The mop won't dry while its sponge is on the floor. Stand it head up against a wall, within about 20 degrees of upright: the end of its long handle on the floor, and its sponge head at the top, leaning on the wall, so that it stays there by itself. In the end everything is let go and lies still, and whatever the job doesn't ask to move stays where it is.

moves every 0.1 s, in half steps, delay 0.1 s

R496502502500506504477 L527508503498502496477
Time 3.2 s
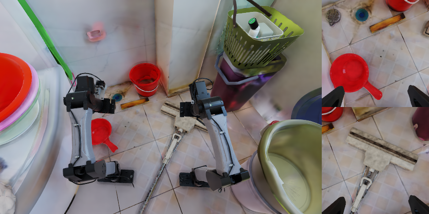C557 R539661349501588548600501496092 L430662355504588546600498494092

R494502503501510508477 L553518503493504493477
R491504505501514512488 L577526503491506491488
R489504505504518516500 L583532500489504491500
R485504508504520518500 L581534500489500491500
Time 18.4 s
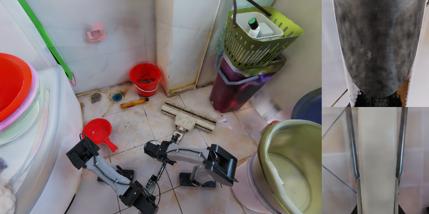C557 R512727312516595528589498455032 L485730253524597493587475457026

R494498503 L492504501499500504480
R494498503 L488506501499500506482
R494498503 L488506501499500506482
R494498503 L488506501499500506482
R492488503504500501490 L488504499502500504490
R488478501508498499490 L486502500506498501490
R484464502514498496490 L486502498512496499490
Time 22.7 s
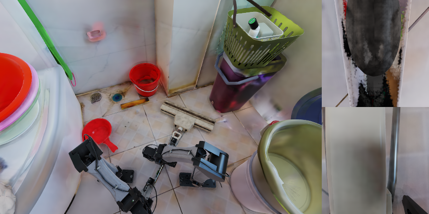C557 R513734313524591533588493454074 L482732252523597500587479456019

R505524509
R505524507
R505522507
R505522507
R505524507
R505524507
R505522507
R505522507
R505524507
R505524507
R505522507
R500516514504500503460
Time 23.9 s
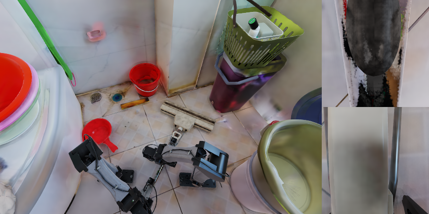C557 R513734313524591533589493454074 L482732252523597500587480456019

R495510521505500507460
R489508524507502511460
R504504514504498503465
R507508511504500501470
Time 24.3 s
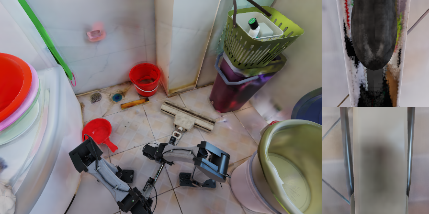C557 R511734315520592534589498455031 L481732252523597501587480456019

R509508511504502501471
R509508511504502501471
R509508511
R509508511
R507508511
R507502511508500499490 L502500498500500498490
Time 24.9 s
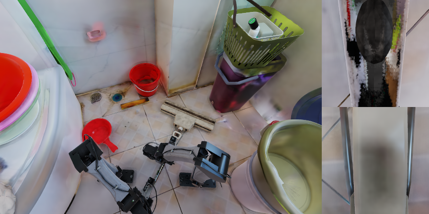C557 R511734315519592534589498455031 L482732253523597502587480456019

R505494509510500497490 L500500496502500498490
R505486511511500495490 L500500498504500498490
R506480513513500494490 L502500498505500495490
R506474513517500492490 L502500500507498495490
R506474513517500492490 L502500500507498495490
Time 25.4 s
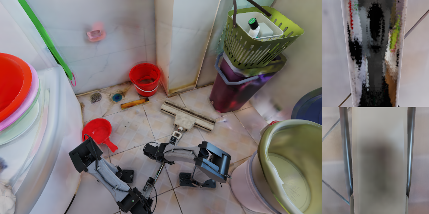C557 R511734315519592534589499454031 L482732253524597503587479456019

R506468515519500492490 L502502500507500495490
R506462519521500489490 L502502504509500495490
R507456523523500489490 L503502506511498495490
R507456525523500489490 L505502507511498495490
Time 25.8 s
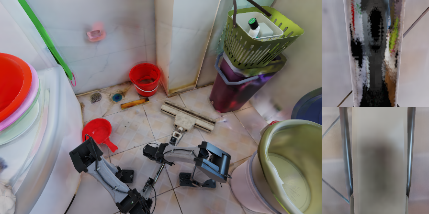C557 R511734314519592534589498454031 L482732252525597504587479456019

R507458527523498489490 L503502510512498497490
R505458528523498489490 L503502512510500497490
R506458530523498489490 L501502512510500497490
R506458530523498489490 L501502512510500497490
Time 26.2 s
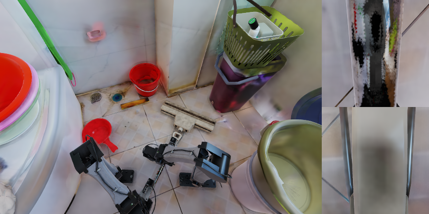C557 R511734314519592534589498455031 L482732252526596505587478456019

R506458530523500489490 L501502512508500499490
R506460532523500491490 L499504512508500499490
R504464532523500493490 L496508515508502501490
R504470532524502495490 L494510515506502503490
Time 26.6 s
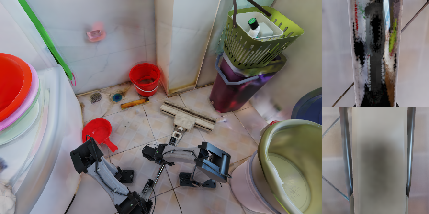C557 R512732314521591534589496456031 L483731252529595506587476457019

R503476528520502498490 L491510511505504505490
R501482524518502498490 L489510509503504508490
R501486522516502500490 L487510506501504508490
R500488520514502500490 L486508504501504508490
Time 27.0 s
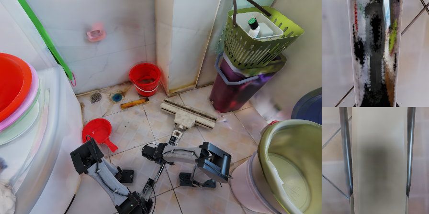C557 R512730315523590537590496456031 L484731253530595509587476457019

R500490518514502500490 L488508501499504506490
R500492516512502499490 L492506499497502506490
R500494514510500499490 L494504497497502504490
R499496512508498499490 L495502493494500503490
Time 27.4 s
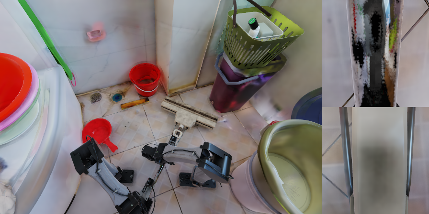C557 R512729316523589539589498454031 L483732254529595511587479455019

R499496512508498497490 L497502492
R499496512508498497490 L497502492
R499496512508498499490 L499500494
R499496512508498497490 L499500494
R501496512508498497490 L499500494
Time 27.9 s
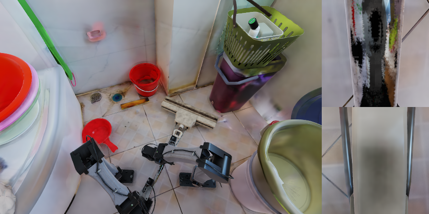C557 R512729316523589540589498454031 L482732254528595510587479454019

R501496512506498497490 L499500494
R501496512506498497490 L499500494
R501496512506498497490 L501498494
R499496510506498497490 L501498494
R499496510506498497490 L501498494
R501496510506498497490 L501498494
R510480517511492489490 L505492507504494498490
R521462522514488482490 L510486519511490495490
R522434534519482475490 L520474530519486492490
R529410539522478469490 L531462536525482489490
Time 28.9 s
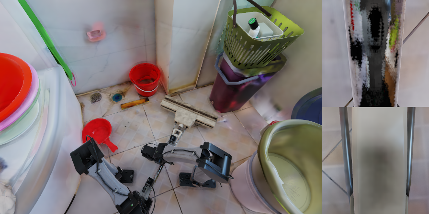C557 R511727317522588542589499455031 L482732255528595512587480455019

R534422530521480471490 L528464531521484489490
R538416532523480471490 L533462536527484489490
R540410531524480469490 L535458540529484488490
R540408529524478469490 L539454537529484486490
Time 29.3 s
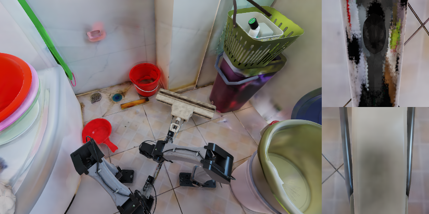C557 R509718321522584549592498461030 L485728257530594519589480460019

R534398534526478469490 L538450546533484486490
R533392538529478470490 L539448552535484488490
R531398536529478470490 L536448548533484488490
R527386539531476470490 L543442555537482487490
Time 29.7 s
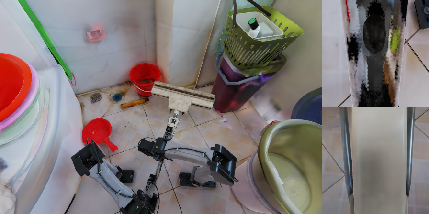C557 R509707325523579557595496468030 L491723260533590528591477465019

R525374541534474468490 L548434561540482485490
R524356545538472465490 L557422568542482483490
R522346550540470465490 L558416575544482484490
R523342552540472465490 L560410581546484484490
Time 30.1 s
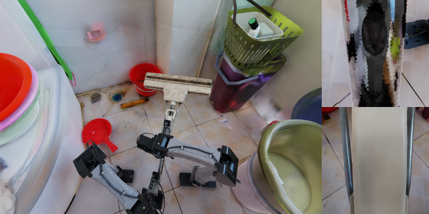C557 R509692329522571566597491478030 L499715265536584539592473473019

R523340552540472465490 L565406585546486484490
R523340552540476467490 L563404585546490484490
R522342550540478469490 L563402587547492488490
R526346545539482473490 L557404586547496492490
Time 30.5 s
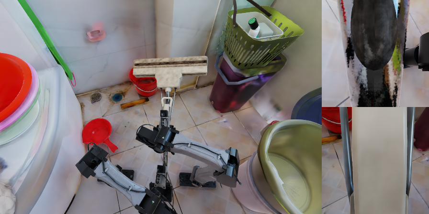C557 R509672336520560577598482488030 L510703274540575552592465480019

R526346543539484477490 L553404582546498494490
R527348541540488483490 L544406581546502500490
R527346539541490487490 L540406582549504504490
R529342535543492493490 L536404582549506508490
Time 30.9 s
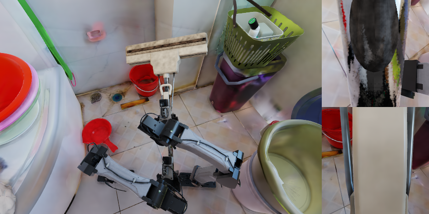C557 R511655343520550584596475492030 L518692285542566562590460482019

R528336533544494497490 L532402583550510514490
R530338531545498503490 L524404580551512518490
R530340529543498509490 L518406578549514522490
R526352527542500515490 L505412576546514527490
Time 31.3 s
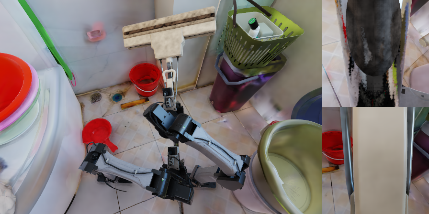C557 R516637348521537591596473489031 L525681295543556571589460477019

R521360526539498521490 L497418575544514531490
R515368526537496524490 L489420574540514531490
R511374527538494528490 L487422572540512533490
R505380528538492528490 L483424575540510533490
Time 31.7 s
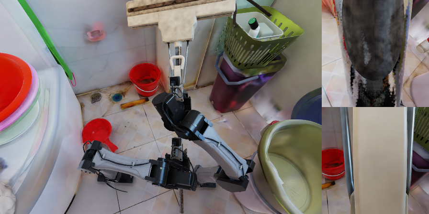C557 R522622351523526594596478482031 L527673305544549575589466470019

R499384528538488528490 L481424577538508532490
R494386531538486528490 L480422579538506530490
R486386532538482530490 L478420581540504527490
R478388535538476528490 L476416586541500523490
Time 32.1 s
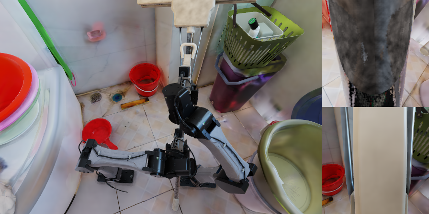C557 R528611354528517594596486474031 L527667314544545577590477462019

R466392538537470526490 L477416588541496521490
R457396542539466523490 L475418592540492517490
R447398545541462521490 L474418596540488515490
R439396546543456519490 L472416600542484513490
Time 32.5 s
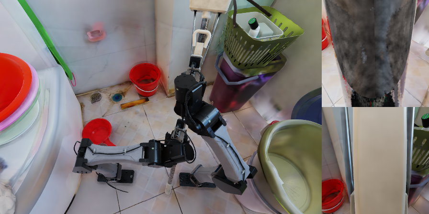C557 R533600357531509595595496469031 L526660324544540580589489457019

R433394547544454517490 L468412603543482509490
R425394544548450514490 L465410605545480506490
R419390542550448514490 L461406606545476504490
R417406532544448511490 L468416581538478501490
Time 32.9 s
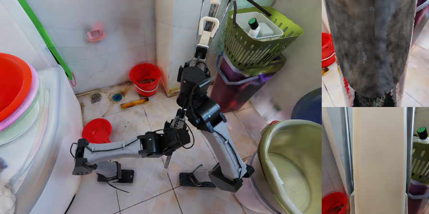C557 R534592363531499595595505469031 L524655336541532585590499457019

R413406529545446506490 L463412579538476499490
R407406530547444506490 L458410584540474497490
R409414529545446504490 L459416574536474496490
R399412531547442502490 L451414577537472493490
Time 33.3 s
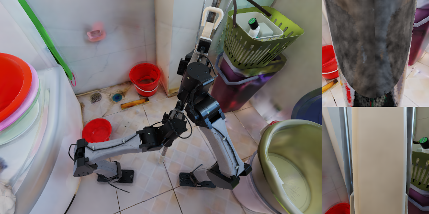C557 R534585366529491595595511472031 L522651346537524590592507461019

R395408527550442500490 L445410579539470491490
R398414523546444498490 L450412567535472490490
R392410520550442496490 L444408565537472489490
R387408516552440496490 L438406568537470487490
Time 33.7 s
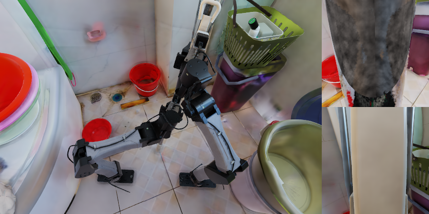C557 R530580370524483596596516478031 L517647356530516594594512467019

R393416513548444494490 L443412558534472486490
R384416510549442492490 L434412557534470486490
R378416507553440491490 L429410557536470483490
R383418502551442490490 L433412549534472482490
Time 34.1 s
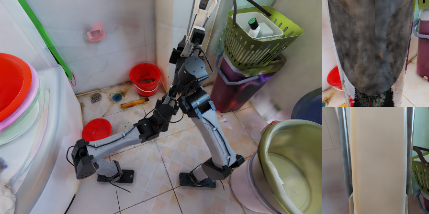C557 R525576373519475595597520486031 L511644365524507597595518475019

R371418498553440487490 L425412548536470479490
R364418491555438485490 L417410547537468477490
R369420486555442485490 L422414540537472477490
R361424483557440485490 L416416539537470475490
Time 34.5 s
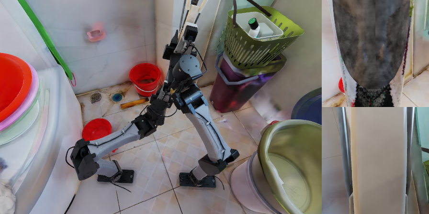C557 R517574377512468594597523496031 L503641373515499599597521486019

R356426478558440483490 L410416535539470475490
R362428473557440485490 L413416531537472475490
R357434469556440483490 L407422528539472473490
R352440464558440483490 L402426524539472471490
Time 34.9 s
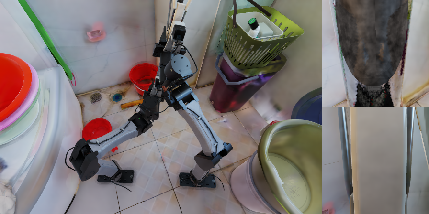C557 R506572380503460592597523507031 L492640380505490599598522497019

R354442460558442481490 L404428522539472471490
R349452456558442479490 L402436518538472469490
R347458453556442479490 L399442515538472469490
R347464451556442479490 L395446511538472469490
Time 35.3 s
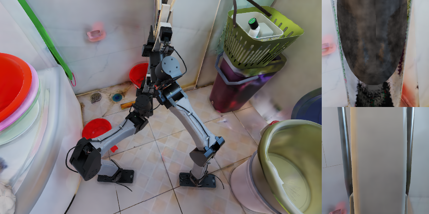C557 R494572383493453588596521518030 L480640386495483598598520509019

R347476453552444477490 L396458509534472470490
R353484454548446478490 L404464508533474470490
R365486452546450478490 L414466503531476472490
R375486449544452478490 L424466501529478472490
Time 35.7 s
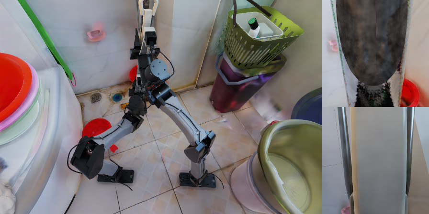C557 R480576385483449585594517529030 L468644391484478596597517520019

R385484448542454479490 L431462498527480474490
R389490451538456479490 L435468498523482475490
R392494455536456479490 L441474497521482475490
R398500458534458478490 L447480498519484477490
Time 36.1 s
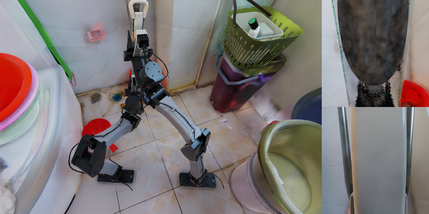C557 R474577384479446582593515533031 L462644392480475595596515524019

R401504462532458478490 L451484498517484478490
R403508466530460478490 L454488500515484478490
R403510468529460476490 L454494500513484478490
R402514470527460476490 L452498502511484478490
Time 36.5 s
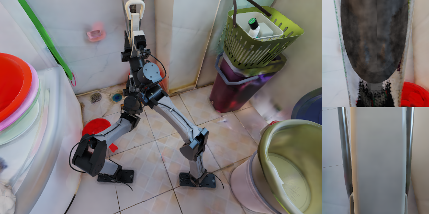C557 R472577383478445580592514535031 L460644393478473594596514526019

R400518472527460476490 L452502502509482479490
R402518472525460477490 L454502502507484479490
R406516471525460477490 L458502501507484479490
R408516473525462477490 L460502501507484479490
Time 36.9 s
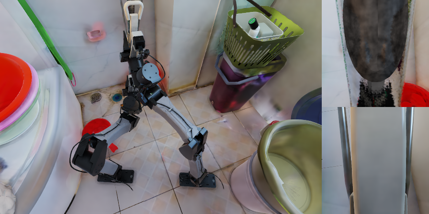C557 R470577383477444580592514536031 L459644393477472593595513527019

R408516473525462477490 L460502501507484479490
R408518473525462475490 L460502501507484479490
R408518473523462475490 L462502501507484479490
R412516473523462475490 L466502498506486481490
R418516474521466475490 L471502498506488481490
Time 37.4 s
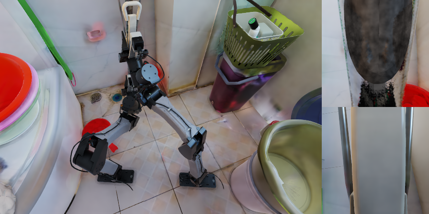C557 R469576383475442578591513538031 L457644393475471592595512529019

R427516477517468478490 L477504497504490483490
R431518480515470478490 L481504496502492484490
R437518484513472478490 L488504498502496486490
R446518489510476481490 L492504499501498488490
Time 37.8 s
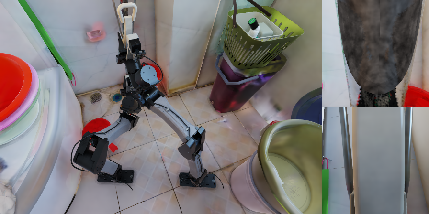C557 R465576381471439574590509543031 L454644393470470591594509533019

R450518490508478481490 L496504500501500490490
R451518492508478481490 L498504500501500490490
R453518492508478481490 L498504500501500490490
R453518492508478481490 L498504500501500490490
R451518492508478481490 L498502500501500492490
R450518490508478481490 L498502500501500492490
R450518490508478481490 L498504500501500492490
R451518492508478481490 L498502500501500492490
R453518492508478481490 L498502500501500492490
R451518492508478481490 L498502500501500492490
R500500500500500500490 L500500500500500500490
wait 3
R503508492502498498540 L500502502
R508516483502498498540 L500504502498500500490
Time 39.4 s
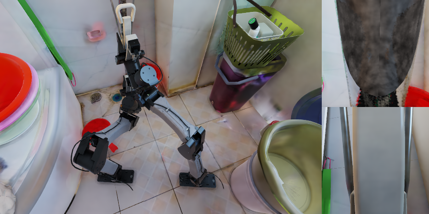C557 R465576380470439573589509544034 L454644393470470590594508534019

R515532460500494498540 L499506504
R500500500500500500525 L500500500500500500490
R500500500500500500519 L500500500500500500490
R509456491509498507508 L510500503499504504490
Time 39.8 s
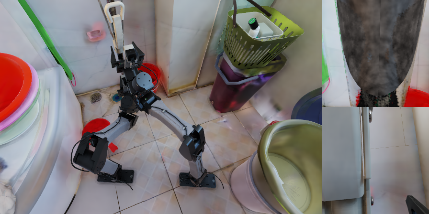C557 R461591386470447579591508540088 L449644392462471588591502541019

R510466483506496503500 L521500503497508508490
R509462479508494503500 L529500506496512513490
R509462479508494503500 L529500506496512513490
R511462478508494503500 L529500506496512515490
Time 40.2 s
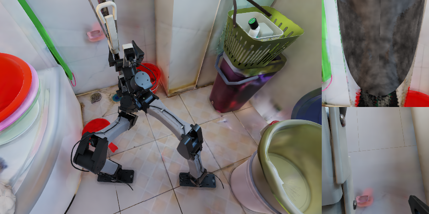C557 R460591386471446579592509539092 L447644392459471586590499543019

R511462478508494503500 L529500506496512515490
R513454472506494503500 L529500506496512515490
R514448464506496503500 L527502507496510513490
R516436448506496503500 L527502505496510513490
R522424433506496503500 L523502505496508513490
R527416408507494505500 L521502503496506513490
R535412389507496505500 L512502502496504513490
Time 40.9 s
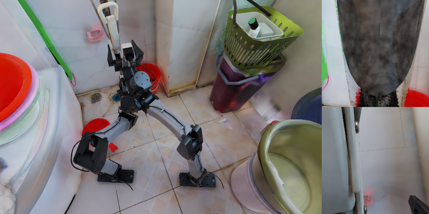C557 R460589384471447579592508539092 L449644393462471588592499539019

R546422383506498503500 L505510505491500511490
R547448391 L495518511487496510490
R532478430 L489516509487494508490
R529494442 L482520516483492506490
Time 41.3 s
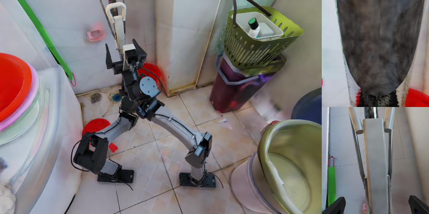C557 R465577367472442577591510541092 L453644393468470590594503534019

R531502442 L477528523479492507490
R524500449 L468530534476494503490
R525482457 L459534539474494499490
R525474471504498503500 L449538545471492496490
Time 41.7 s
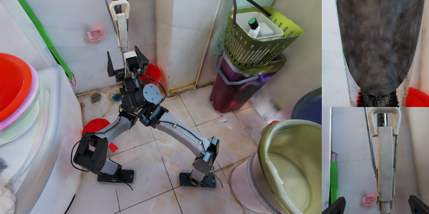C557 R467579361470445578591508540092 L454644396473473592595505530019

R518484480 L443542547469490494490
R514486482 L444544549469490494490
R514486482 L448546553467494496490
R512486484 L456548554465496496490
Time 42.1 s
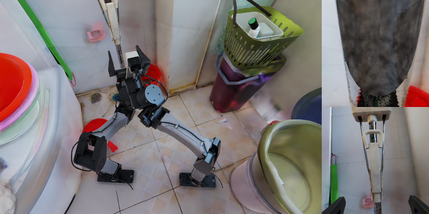C557 R469578360471444578591509540092 L449644402472480594596502529019

R506490487 L463550557466500498490
R499500494 L469554560464502500490
R490506499 L473554562462504501490
R488510501 L482558565462506503490
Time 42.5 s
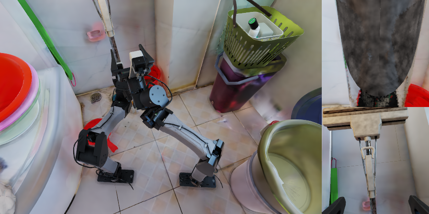C557 R472576358472443577591510540092 L444645409471490595596499529019

R488506501 L486562566460508503490
R490506501 L490558568462508505490
R490504503 L492556565466508504490
R492504503 L494552549472506505490
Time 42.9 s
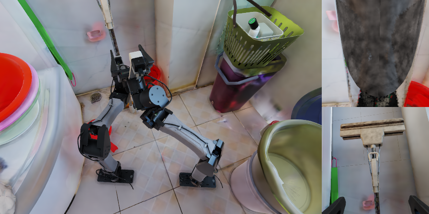C557 R471576358472443577591510540092 L443648420474501597597500526019

R492504503 L497548539475506507490
R492506503 L494544535479504507490
R492506503 L492540535481504506490
R494506503 L488534534485502506490
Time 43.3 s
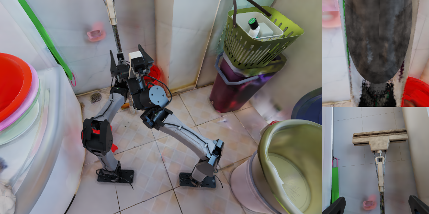C557 R471576358471443577591509541092 L445650426479509597598502521019

R494506503 L487528528487500506490
R495504505 L485518526493500505490
R496504502 L487516526495500505490
R496504502 L488512532497502504490
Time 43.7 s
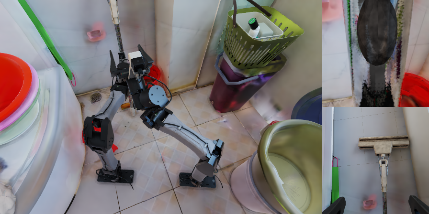C557 R471576358471443577591509541092 L446652427480514597598503520019

R496502502 L488508536
R498502502 L488508534
R498502502 L488508530
L485508526
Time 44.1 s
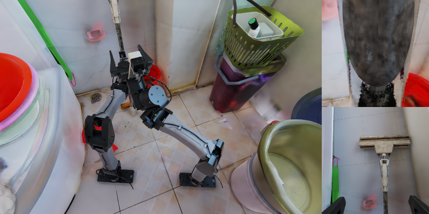C557 R470576358471443577591509541092 L446653429480516597598503519019

L485508524
L485508524
L485508524
L485508524
